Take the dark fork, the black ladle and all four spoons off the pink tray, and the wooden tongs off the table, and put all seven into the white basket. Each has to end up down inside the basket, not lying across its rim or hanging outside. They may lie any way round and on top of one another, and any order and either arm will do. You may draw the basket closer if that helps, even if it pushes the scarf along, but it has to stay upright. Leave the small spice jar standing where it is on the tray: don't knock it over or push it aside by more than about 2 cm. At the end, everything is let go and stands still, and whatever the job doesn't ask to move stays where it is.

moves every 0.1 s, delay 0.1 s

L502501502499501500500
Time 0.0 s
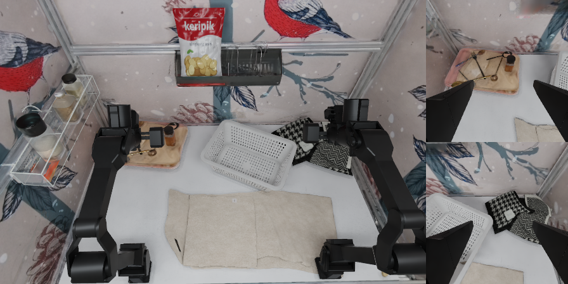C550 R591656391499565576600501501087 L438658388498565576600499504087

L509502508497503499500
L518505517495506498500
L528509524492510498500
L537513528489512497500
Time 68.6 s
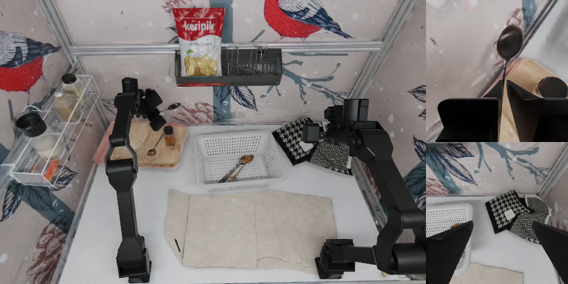C550 R591656391499565576600501501087 L438692450533573560560533427004

L500503500
hold
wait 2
L512500497499501499496
L540499489496502497496
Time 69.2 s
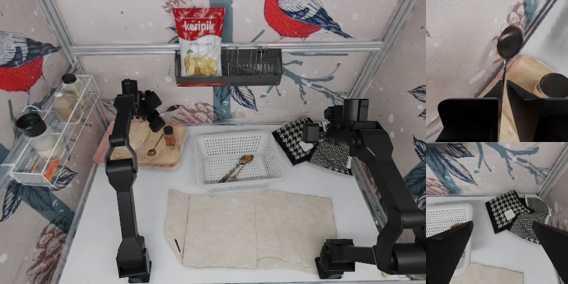C550 R591656391499565576600501501087 L439692449533573560560532427004

L576499476491504494496
L605500459486505492496
L617500441483505492496
L615502425482505494496
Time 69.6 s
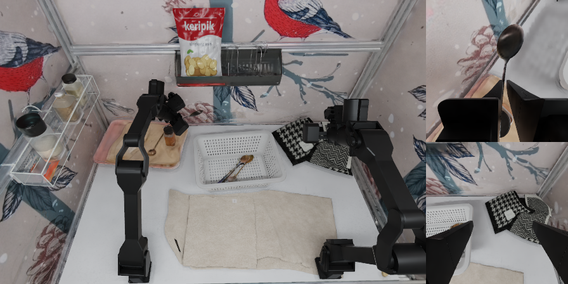C550 R591656391499565576600501501087 L483691430544579542557511419004

L601503417482504496496
L580504419484503498496
L556503432487502500496
L531502457493502501496
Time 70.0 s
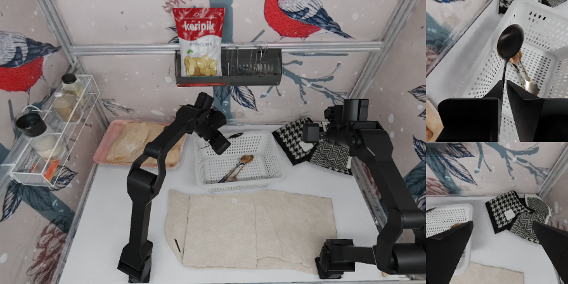C550 R591656391499565576600501501087 L511691403547585526554495416004

L512502482
L501502497
hold
hold
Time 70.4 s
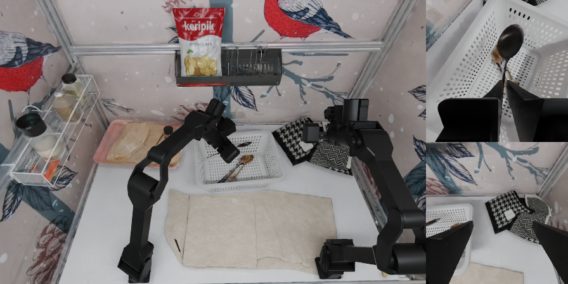C550 R591656391499565576600501501087 L514691399546585523554494416004

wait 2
L506517502497497501496
L520552506492493502496
L530582504488490504496
L523575500489491504496
L510536499495495502500
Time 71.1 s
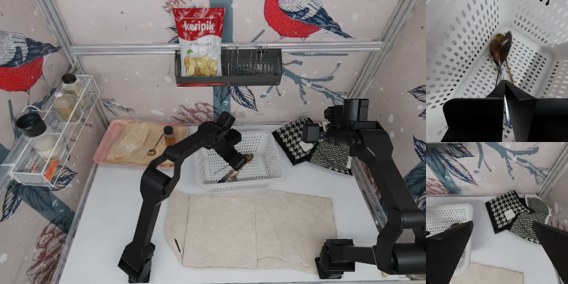C550 R591656391499565576600501501087 L522717399539590517563487424000

L502507500
hold
hold
hold
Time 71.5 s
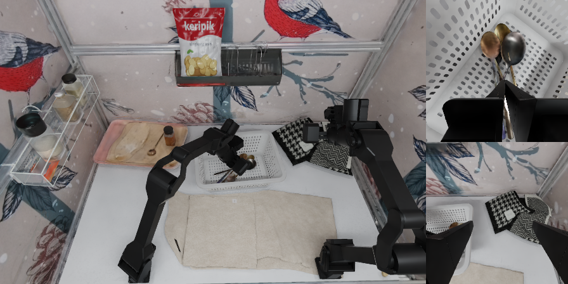C550 R591656391499565576600501501087 L522718399539590517564487425000

hold
L501498500501500500538
L501498501500500500538
L503494501501501501529
L505489501502501503508
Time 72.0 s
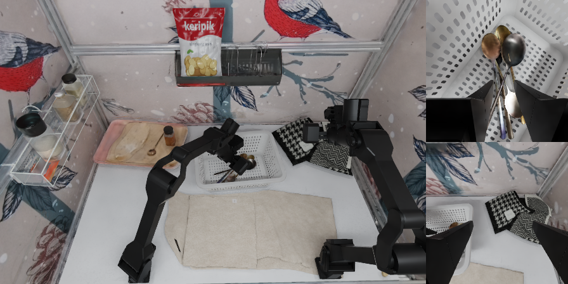C550 R591656391499565576600501501087 L523717400539590518564487424040

L504489501501501503500
L503495500
hold
L500502499
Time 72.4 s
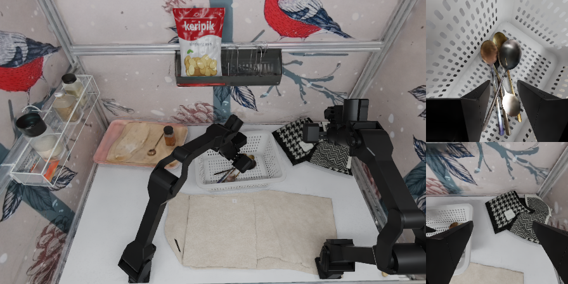C550 R591656391499565576600501501087 L524714400537591519563490423038

hold
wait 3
L492495502501499500500
L472480506502496501500
L446464507502494501500
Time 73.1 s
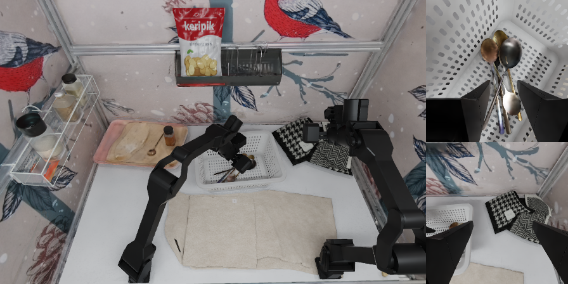C550 R591656391499565576600501501087 L517710401536591520566491425038

L425451504503492502500
L415447496504490502500
L415450487504490503500
L424458480503491503500
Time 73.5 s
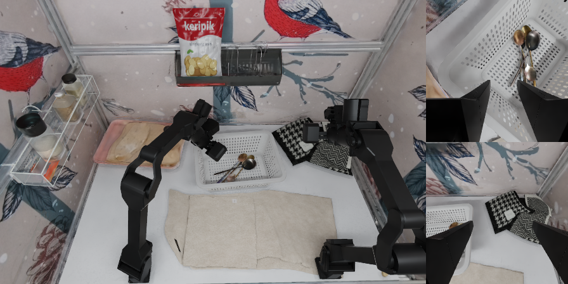C550 R591656391499565576600501501087 L485689399530591529575496434038

L441469478502493503500
L464482483501496502500
L486492492
L497498498
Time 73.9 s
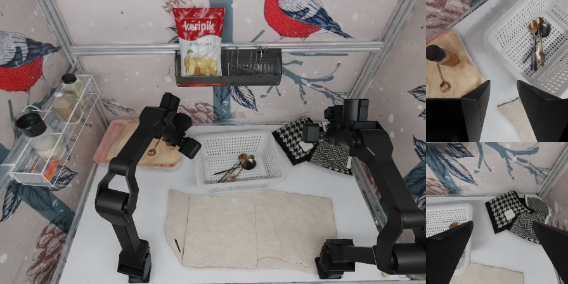C550 R591656391499565576600501501087 L472682394526591532578499438038

hold
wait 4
L494505511501497499500
L478520536502491498500
L453539563502484498500
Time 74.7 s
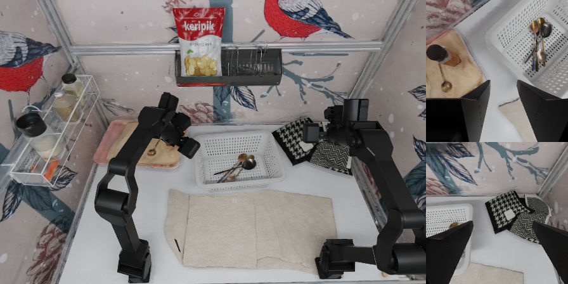C550 R591656391499565576600501501087 L466687402525590535583499444038

L430555576503479497500
L417561571504478497500
L420557554504481498500
L445538532503488499500
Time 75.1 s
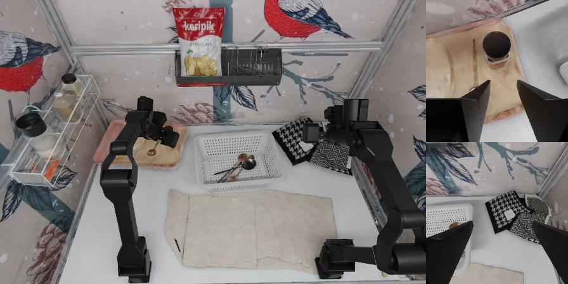C550 R591656391499565576600501501087 L438709425517588544595498467038

L477516512502495500500
L497503502
hold
hold
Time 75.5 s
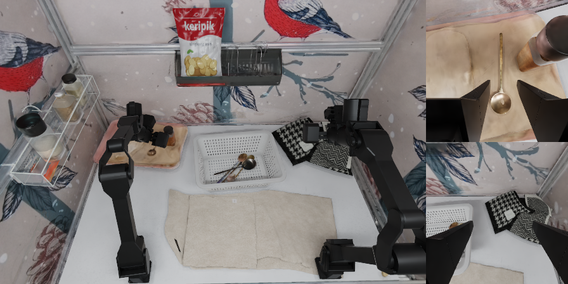C550 R591656391499565576600501501087 L433713428516587546596498471038

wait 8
L501503504500500500481
L502507507499500500481
L502508508499500500494
L501507506500500500507
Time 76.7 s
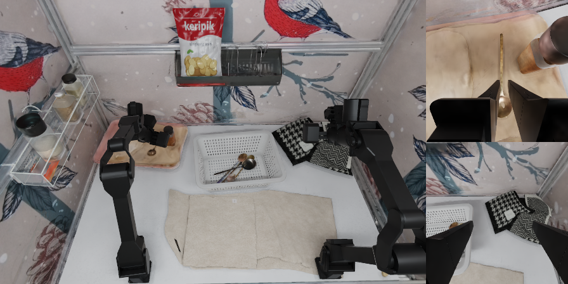C550 R591656391499565576600501501087 L433715430516588546596498471021

L501506505
L501507505
L501507505
L501506505
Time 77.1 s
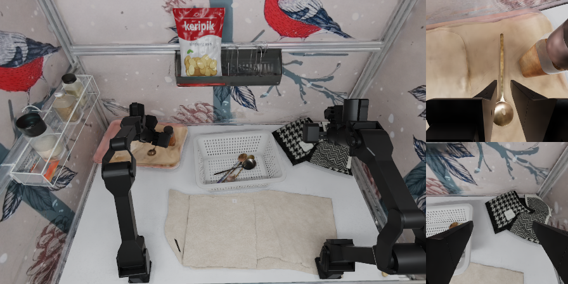C550 R591656391499565576600501501087 L434718432516587546596498471019

L500505505
L501504503
L501504502
L500504502
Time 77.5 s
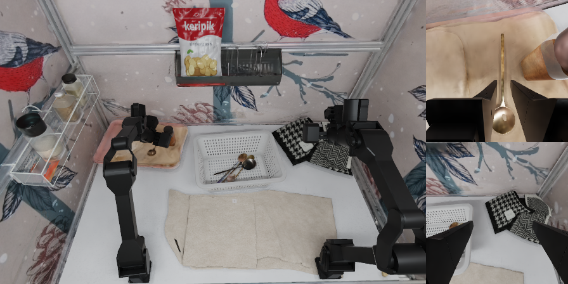C550 R591656391499565576600501501087 L434719433516587546596498471019

L501504502
L500504502
L500504502
L500505502
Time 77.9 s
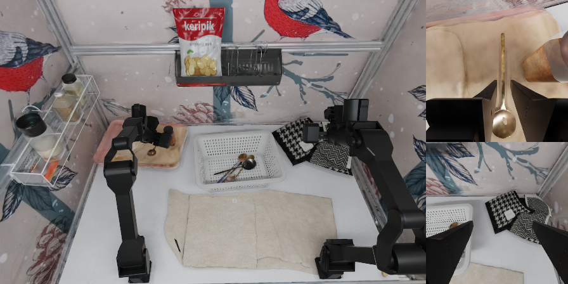C550 R591656391499565576600501501087 L434721433516587546596498471019

L500506502
L500505502
L500503501
L500503500
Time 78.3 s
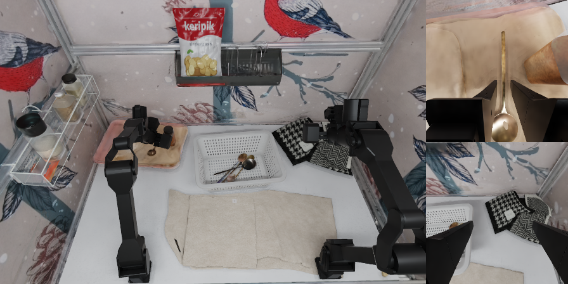C550 R591656391499565576600501501087 L434722434516587546596498471019

L500504500
L500506500
L501505500
L500503500
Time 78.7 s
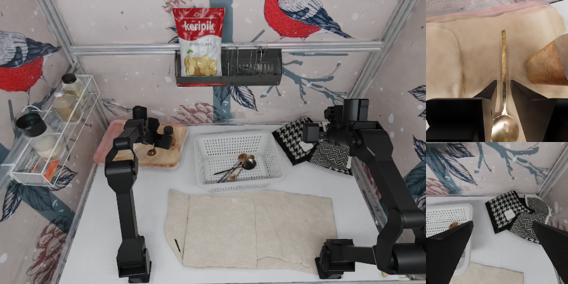C550 R591656391499565576600501501087 L434724434516587546596498471019

hold
hold
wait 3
L501500500500501500480
L500500500500501500480
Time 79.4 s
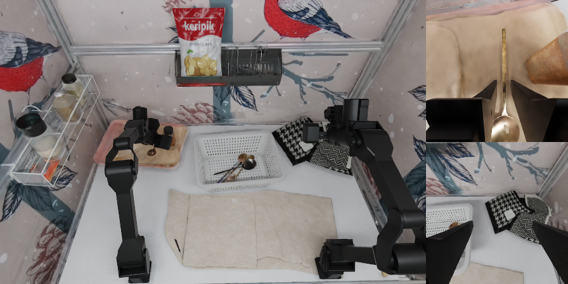C550 R591656391499565576600501501087 L434724434515587546596498471006

L500496500500500500493
L500494499499500500494
L499489498500500500494
L498486496500500501494
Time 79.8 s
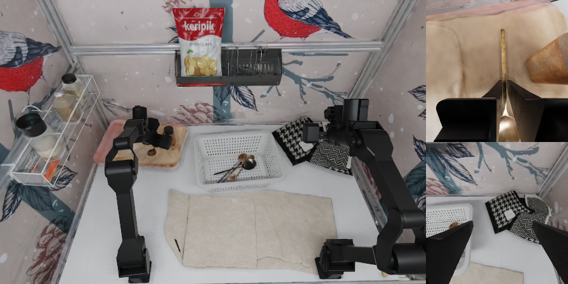C550 R591656391499565576600501501087 L434722433516588545596498471006

L497484495
L496485495500499501494
L497488496
L499493498
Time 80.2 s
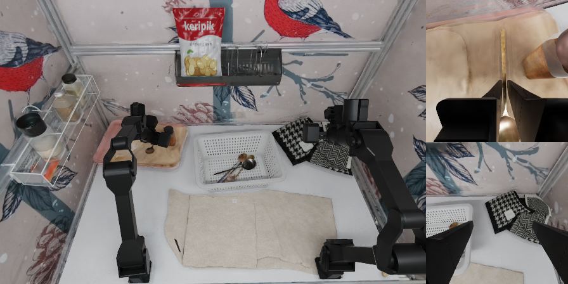C550 R591656391499565576600501501087 L433717432514588546596499472006

L500497500
hold
hold
L501475503504499502494
L502430505511497506494
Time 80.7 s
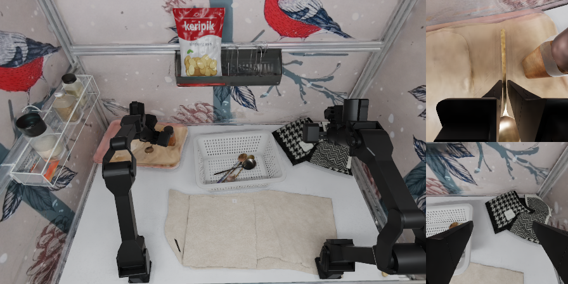C550 R591656391499565576600501501087 L433715432514588546596500472006

L503417503514496507494
L502450500509497504494
L500489499
L500503499
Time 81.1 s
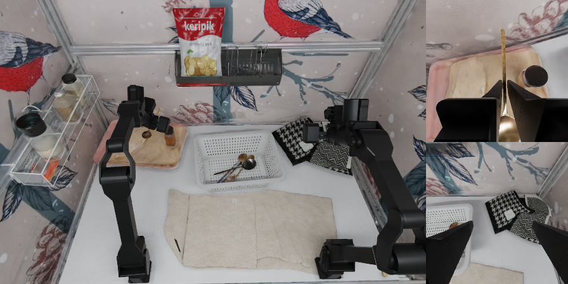C550 R591656391499565576600501501087 L434693434506582557597510476006

hold
hold
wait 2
L510499500500502499494
L540499498500508498494
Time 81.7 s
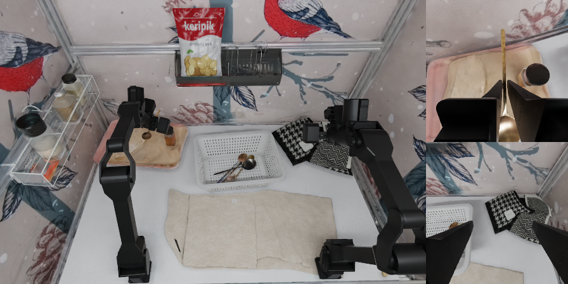C550 R591656391499565576600501501087 L436693434507582557596509475006

L577497494500514496494
L608495484499519494494
L625495471499523493494
L628494456498524493494
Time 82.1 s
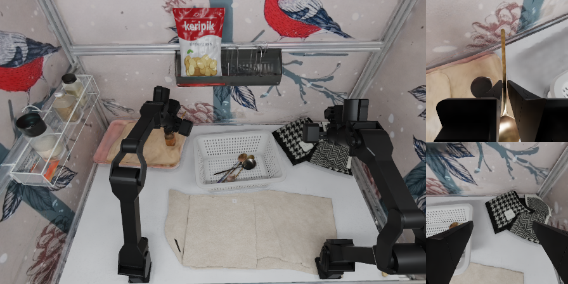C550 R591656391499565576600501501087 L480691426528581551586502449006

L620495445497524494494
L603494442498521494494
L577497448498517496494
L544498466498510498494
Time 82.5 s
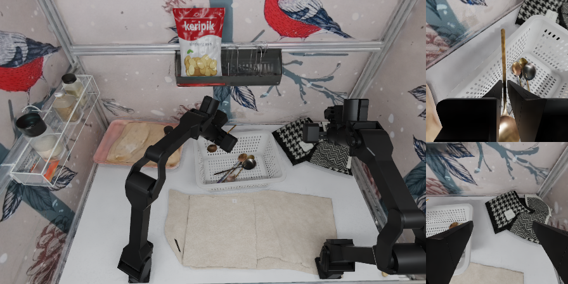C550 R591656391499565576600501501087 L516690407545580540571495429006

L517499486499504499494
L502499497
hold
hold
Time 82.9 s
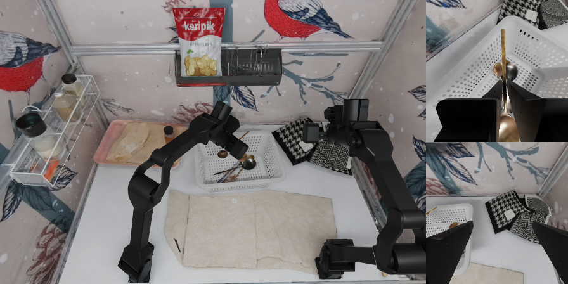C550 R591656391499565576600501501087 L520689403547580538568494427006

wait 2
L504519502497499501494
L510563503490497503494
L511599499485495505494
L507590495486495505494
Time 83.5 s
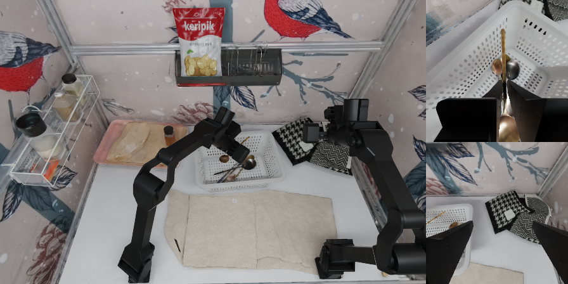C550 R591656391499565576600501501087 L522715402542586528572487432006

L502543496494497503494
L501508499
L499498501
hold
